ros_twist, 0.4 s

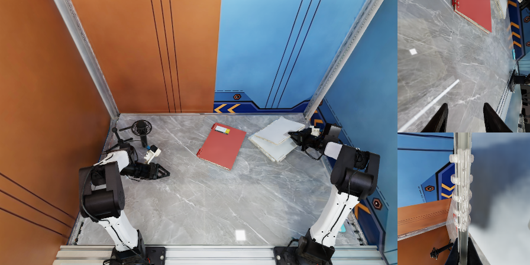R 525 -387 95, 73 53 -42, -35 -24 -91, 9. L 307 231 85, 13 -81 -58, -31 -59 75, 45. Camera -111 77 890, 63 0 -77, 0 -100 0

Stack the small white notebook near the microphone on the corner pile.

right_twist: {linear: {x: -0.001, y: 0.000, z: 0.000}, angular: {x: 0.00, y: 0.00, z: 0.00}}
right_gripper: {position: 0.003}
left_twist: {linear: {x: 0.020, y: 0.010, z: -0.013}, angular: {x: -0.07, y: 0.39, z: 0.15}}
left_gripper: {position: 0.045}
